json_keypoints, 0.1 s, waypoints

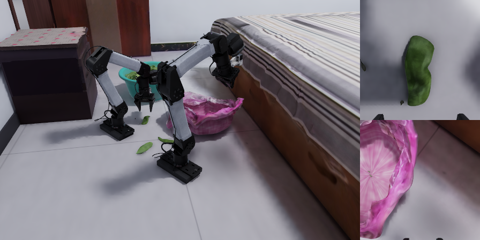R 271 -272 325, 48 1 -88, 1 -100 -1, 23. L 169 199 75, -1 0 -100, 58 -82 0, 61. Camera -697 -878 797, 63 59 -50, 68 -73 0
{"right": {"points": [213.5, -273.0, 430.7, 271.1, -250.1, 325.7, 271.3, -293.1, 325.2]}, "left": {"points": [170.4, 198.9, 194.7, 192.4, 165.8, 74.6, 145.9, 231.6, 74.9]}}

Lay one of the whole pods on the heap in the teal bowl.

{"right": {"points": [214.3, -274.1, 429.6, 271.4, -250.4, 324.5, 271.6, -294.0, 323.8]}, "left": {"points": [172.0, 200.8, 184.7, 193.3, 169.8, 64.7, 149.9, 231.0, 64.7]}}
